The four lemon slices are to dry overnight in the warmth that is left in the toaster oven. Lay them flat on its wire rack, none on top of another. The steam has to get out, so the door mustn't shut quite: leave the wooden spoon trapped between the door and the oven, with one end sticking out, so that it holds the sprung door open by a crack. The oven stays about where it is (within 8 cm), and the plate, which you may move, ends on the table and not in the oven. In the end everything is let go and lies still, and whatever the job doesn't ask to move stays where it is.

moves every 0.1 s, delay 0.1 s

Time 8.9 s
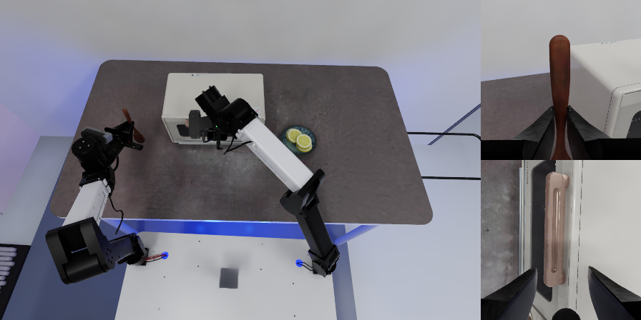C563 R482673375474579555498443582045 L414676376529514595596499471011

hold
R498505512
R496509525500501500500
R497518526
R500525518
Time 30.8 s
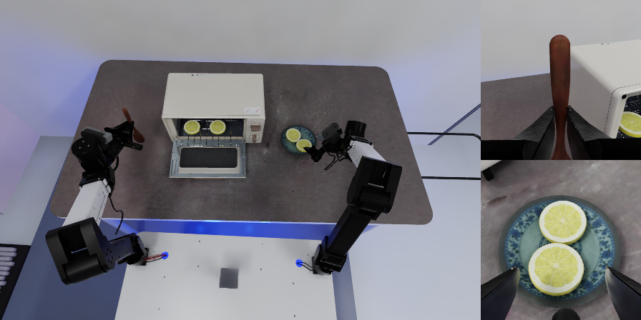C563 R574719383448567552571501570076 L414676375529514595596499471011

hold
hold
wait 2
R494508503500504500500
R488517506499508501500
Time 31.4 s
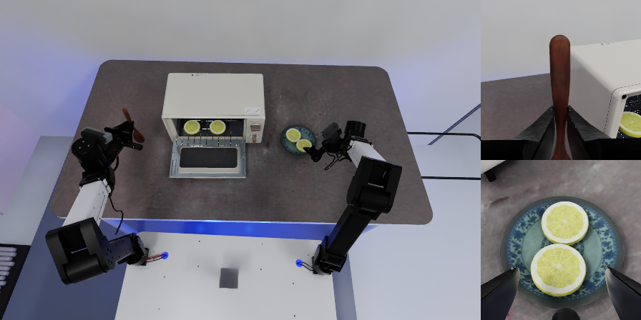C563 R573719383447567552571501570076 L414676375529514595596499471011

R489521507498509501500
R495520508499508501500
R500517506499505500500
R500514504500503499500
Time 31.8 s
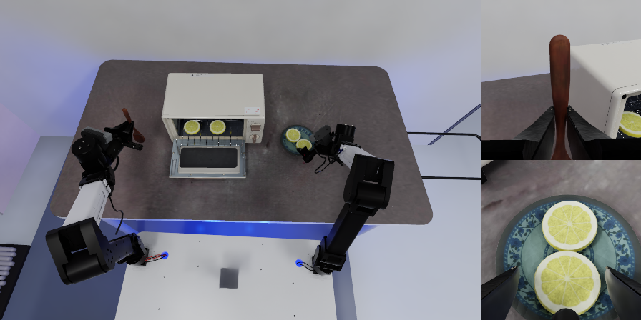C563 R569725385449566555576503565076 L414676375529514595596499471011

R501509502
R502505501
R503503501
R503504500
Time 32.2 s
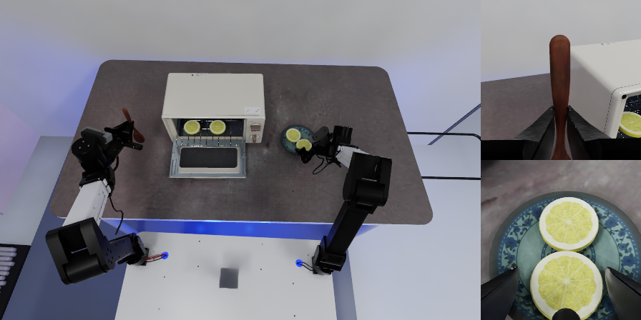C563 R568727386450566556576503565076 L414676375529514595596499471011

R503504500
R503503500
R502502500
R501502500
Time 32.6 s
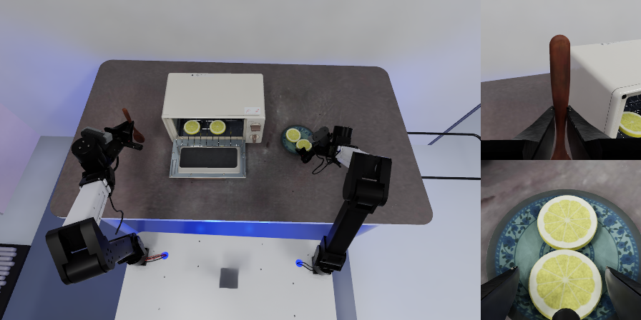C563 R569728386451567556576502564076 L414676375529514595596499471011

hold
hold
hold
hold
R500500500500500500477
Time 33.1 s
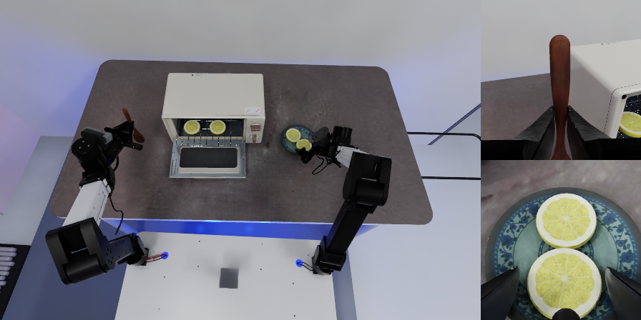C563 R569728386451567556577502564076 L414676375529514595596499471011

R500500500500500500477
R500500500500500500487
R500500499499500500492
R499486496500500500492
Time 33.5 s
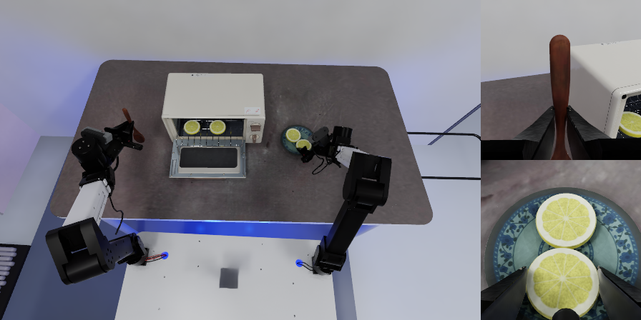C563 R569728386451567556577502564062 L414676375529514595596499471011

R498472493500501500492
R477464481501506501490
R456466470502510502490
R440469467503512502490
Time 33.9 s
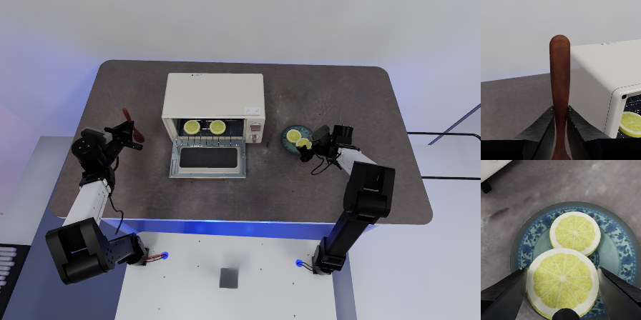C563 R564719381454567558580502560062 L414676375529514595596499471011

R441469472504515502490
R440471478505518502490
R438472481504519503490
R436475487504519503490
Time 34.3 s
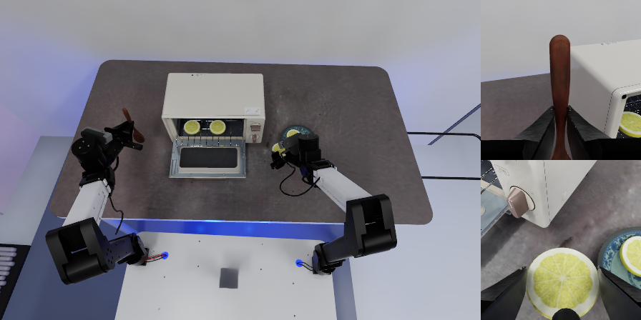C563 R538709369463564567588500548062 L414676375529514595596499471011

R435477492505520503490
R434480499505520503490
R434484503505520503490
R434490510504520502490
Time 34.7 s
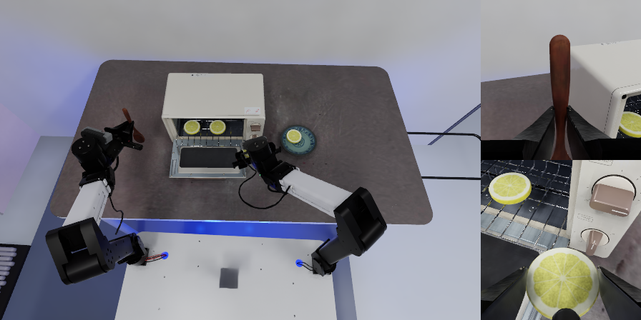C563 R510702367477560577595499530062 L414676375529514595596499471011

R433494513504519502490
R436500518504518502490
R437504521504517501490
R453512524503513500490
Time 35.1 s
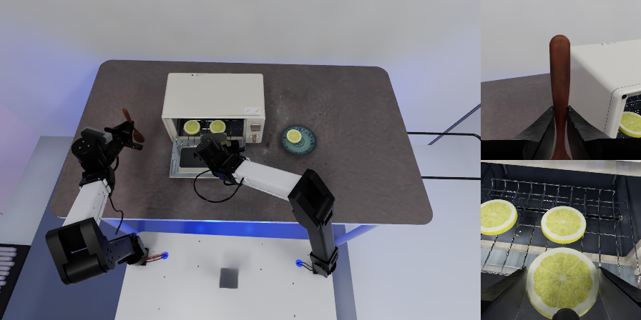C563 R481702374492555583600499510062 L414676375529514595596499471011

R468517524502509499490
R486517519501505499490
R498514513
R502505507
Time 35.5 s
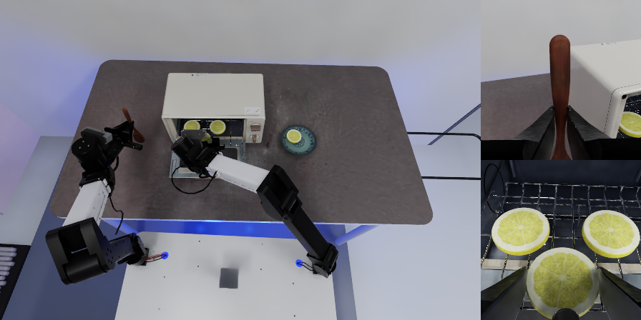C563 R470709381500554584600499501062 L414676375529514595596499471011

R500499505
R499499502
R499498502
R500499501
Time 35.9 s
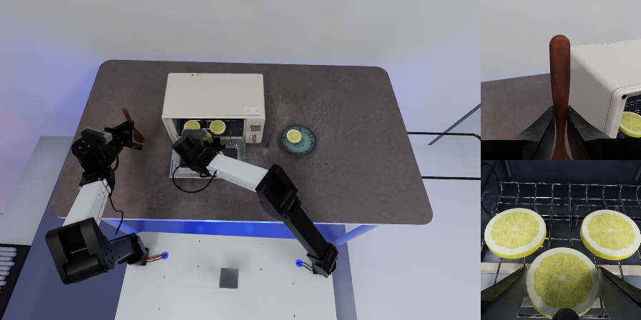C563 R470710383500554584600499500062 L414676375529514595596499471011

hold
hold
R500499501501500499516
R500498501501500500516
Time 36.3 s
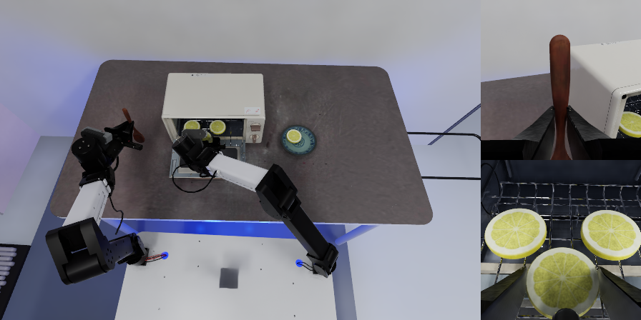C563 R470710383500554584600499500063 L414676375529514595596499471011

R503488493500500500511
R507478485
R531477478500497500500
R552482475499493500500
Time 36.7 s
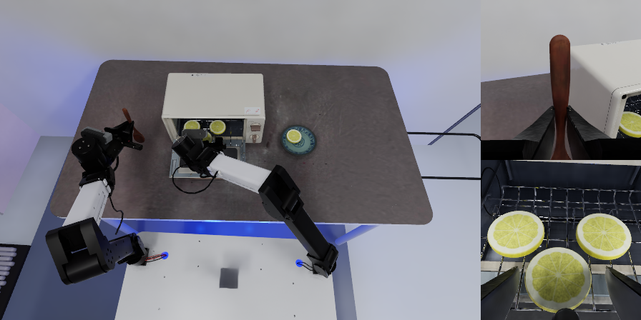C563 R473706379500554584600498501076 L414676375529514595596499471011

R564491482499489499500
R567494488499486500500
R567500494499483499500
R565502498498482499500
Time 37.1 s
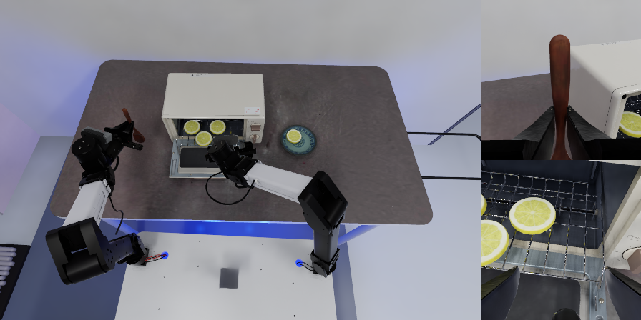C563 R499703371491557582599496513076 L414676375529514595596499471011

R563506504498480499500
R563509509498478498500
R561512515498476498500
R558513519499474498500
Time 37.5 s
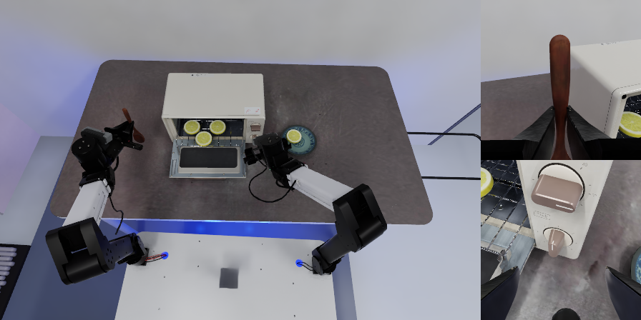C563 R527707374476561576594496533076 L414676375529514595596499471011

R552514524499473498500
R550516528498472497500
R545515531498473497500
R541515530498474498500
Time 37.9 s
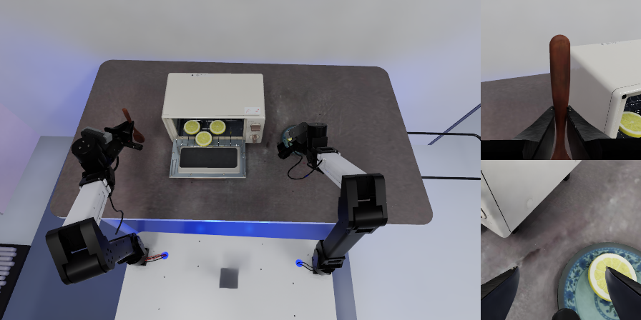C563 R551714385459565564582495557076 L414676375529514595596499471011

R528512522498478499500
R518508514498483500500
R505503504499489501500
R497500497499494502500
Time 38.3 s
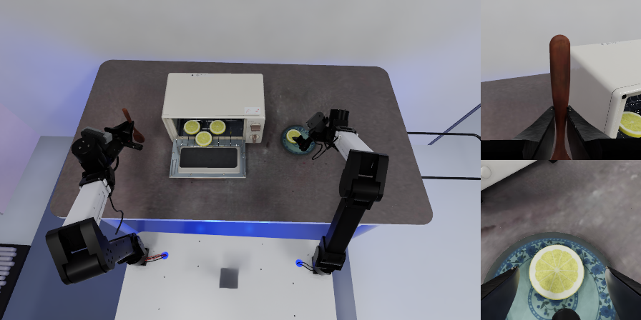C563 R564719395449568552568495573076 L414676375529514595596499471011

R494497496500497503500
R494497497500497503500
R495497498500498503500
R495497498500498502500
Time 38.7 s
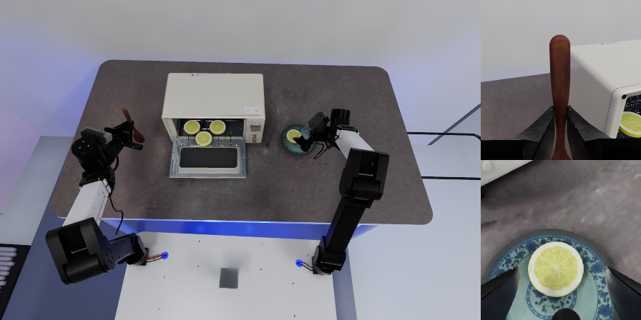C563 R564719395447568551566495575076 L414676375529514595596499471011

R496498498
R498498499
R499498499
hold
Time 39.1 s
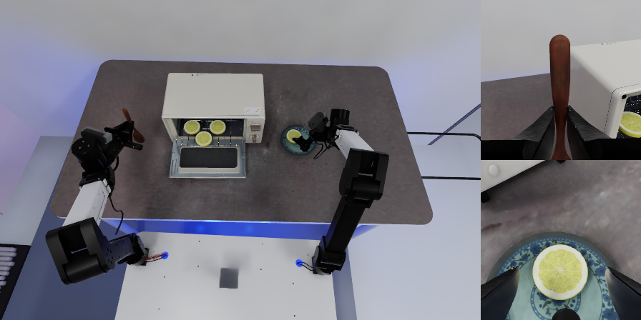C563 R563719394445567550565497576076 L414676375529514595596499471011

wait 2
R497508503499507502500
R493517506498514503500
R493522507497515502500
R496520508498513501500
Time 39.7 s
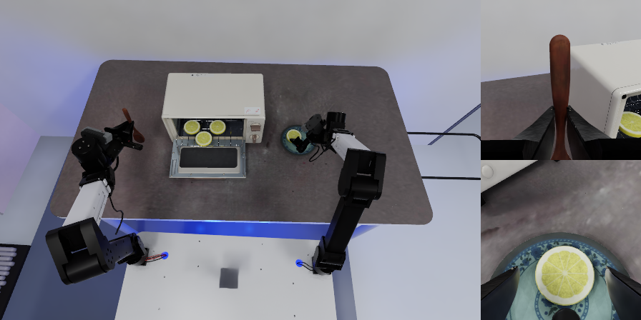C563 R561722395448567553571499571076 L414676375529514595596499471011

R500518507499508500500
R501517505499505500500
R502511503
R503507502
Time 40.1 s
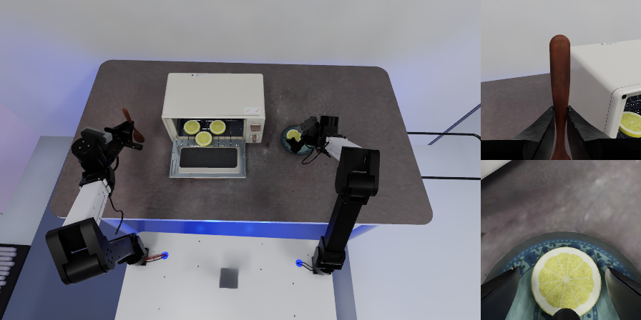C563 R560727397451567556576500565076 L414676375529514595596499471011

R502504501
R502504501
R503504501
R502504501
R502504500
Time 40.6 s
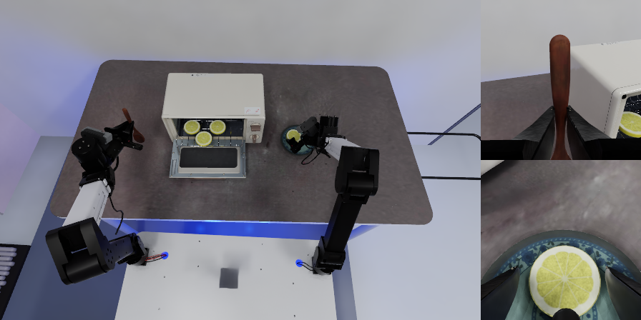C563 R560728397452567557577501564076 L414676375529514595596499471011

R501502500
hold
hold
hold
R500501499500500500477
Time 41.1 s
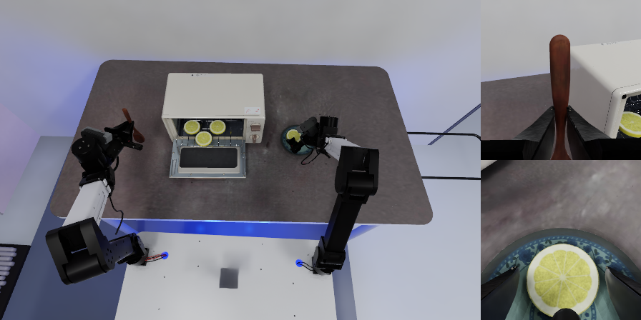C563 R560728397453567557577500564076 L414676375529514595596499471011

R500500500500500500477
R500499500500499500487
R500499500500499500492
R500487497500500500492
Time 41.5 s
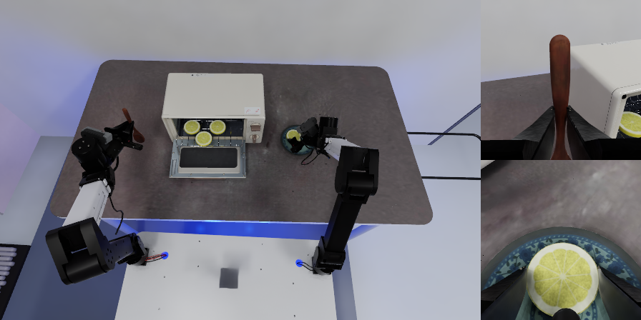C563 R560729397453567557577501564062 L414676375529514595596499471011

R499475494500500500492
R485468478501505500490
R471470462500509500490
R459473455500513501490
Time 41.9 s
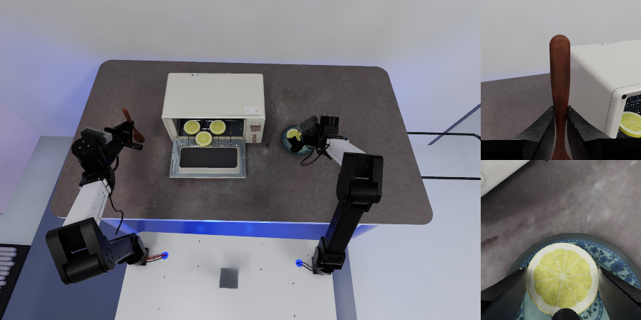C563 R557721391455568558579500561062 L414676375529514595596499471011

R458475456500515501490
R457474460500518501490
R454474462500519501490
R451476469499521501490
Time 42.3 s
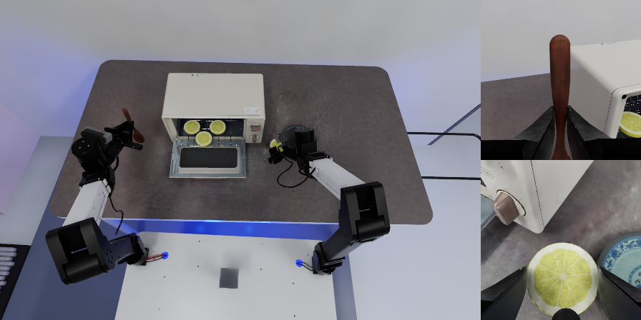C563 R537711374465568564588500548062 L414676375529514595596499471011

R449478473498523501490
R446481489499525501490
R443483502499526501490
R449492521499526500490
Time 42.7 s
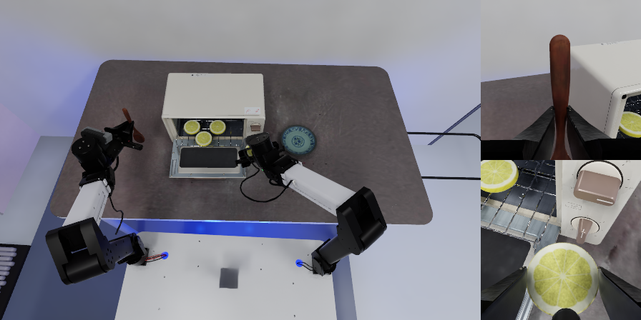C563 R513703367481569570596500526062 L414676375529514595596499471011

R455498533499524500490
R470509534500517500490
R481516528500510499490
R492516519500505499490
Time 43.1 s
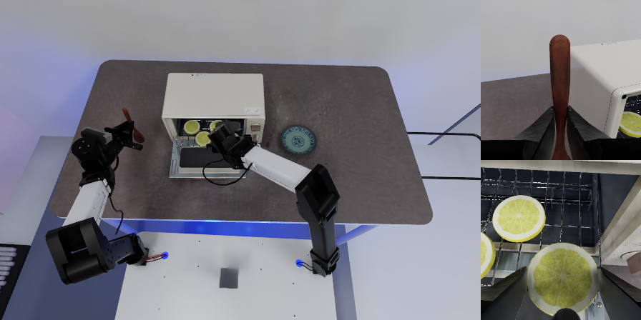C563 R496705378498570571600500504062 L414676375529514595596499471011

R499512513501503499490
R502504508
R502498506
R502497503
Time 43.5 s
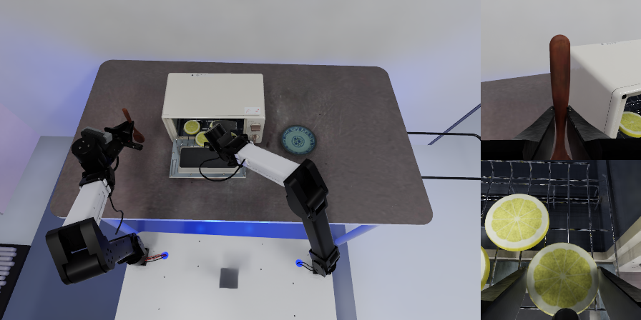C563 R494710382500571571600499501062 L414676375529514595596499471011

R502497503
R502497503
R502497503
R502498502
R501499502
hold
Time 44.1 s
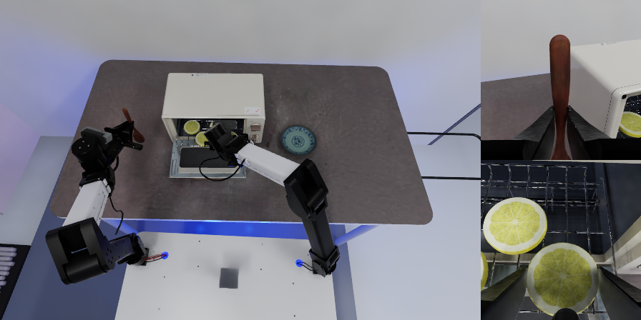C563 R495710382501570571600499500062 L414676375529514595596499471011

hold
hold
hold
R500500500500500500516 L514499499502501500490
R500499500500500500516 L528497498504502500490
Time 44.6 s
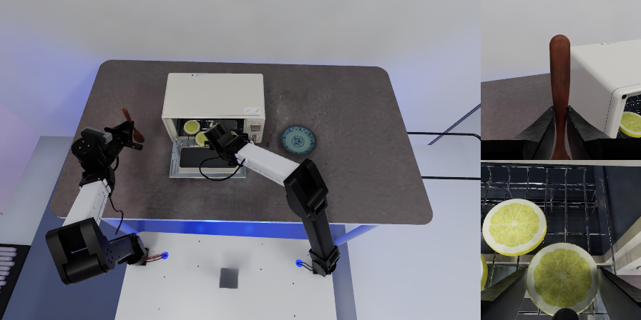C563 R495710382501570572600499500063 L415676375529514595596500470011

R501492492501497498511 L542495497506502500490
R502484484501495496500 L547494497508501500490
R504483468503484487500 L548494498510501500490
R506488456505474479500 L546494500511500500490
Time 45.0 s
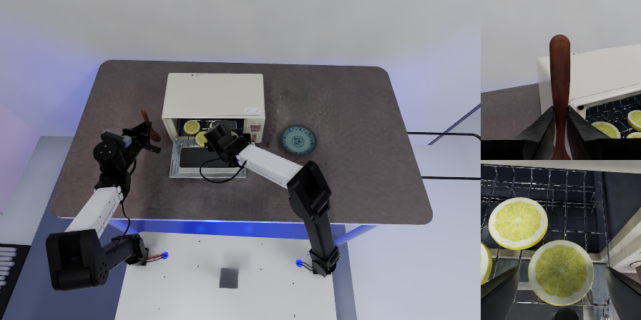C563 R495706379500569572600495505076 L432675374534506594594502466011

R506496452507467473500 L541494506514500500490
R505498455508464472500 L537495510517499501490
R505502460509464471500 L522495513517498501490
R505506463509464471500 L510494514517498501490
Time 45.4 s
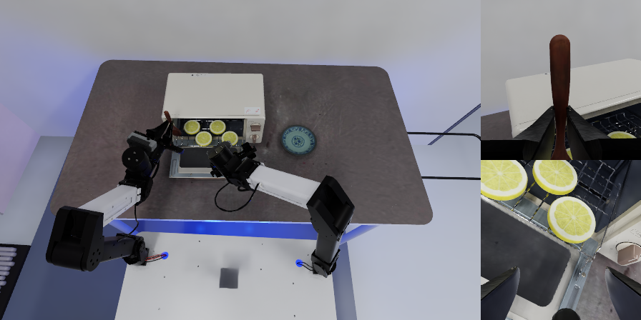C563 R498705361492566575583463542076 L448674376536491593593508465011

R505511467508464471500 L502495509511498500490
R504515471508463472500 L501494503506499500490
R502518477507465474500 L500495500
R500519482506467476500
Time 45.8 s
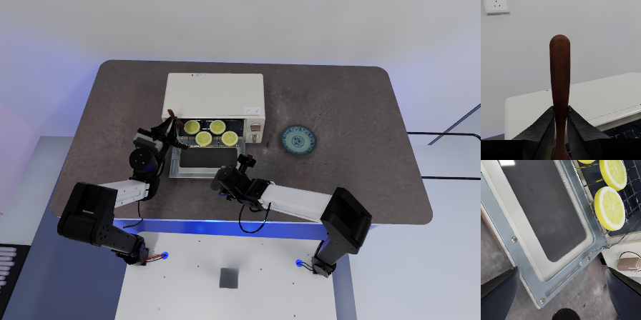C563 R501710349483565574538435566076 L450673379534480592594512468011

R499515488505474482500
R498512491504480487500
R497505495502488494500
R497501497500494499500
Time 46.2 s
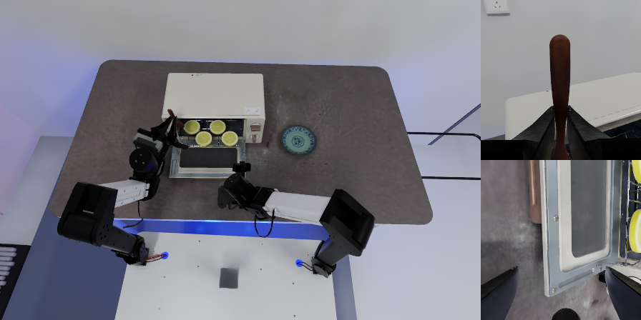C563 R502716345477566572502427568076 L450673379534480592594512468011

R498500497499497501500
R498501497
R498501497
R498500497
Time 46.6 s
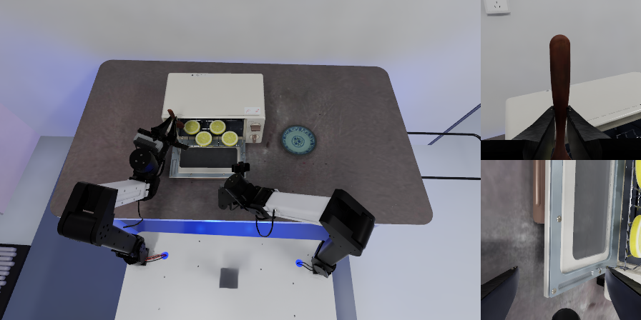C563 R502716345476566571499426568076 L450673379534480592594512468011

R499500497
hold
hold
hold
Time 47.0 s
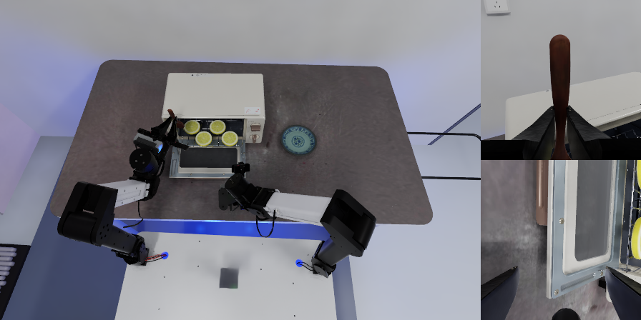C563 R501716345475566570499427568076 L450673379534480592594512468011

hold
R500507508500500500468
R499514516500500500468
R499510520500500500481
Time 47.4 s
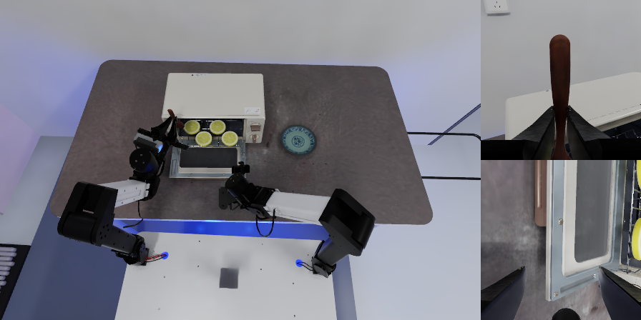C563 R501718346475566570499427569055 L450673379534480592594512468011

R498499520
R496481514498499501500
R497471508497499500500
R497461511496500500500
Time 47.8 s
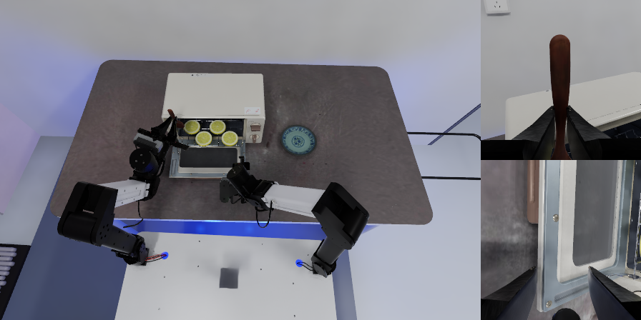C563 R502718351474570567498431572045 L450673379534480592594512468011

R497456516496501501500
R498454522495502502500
R497451527496502503500
R498453533495503502500
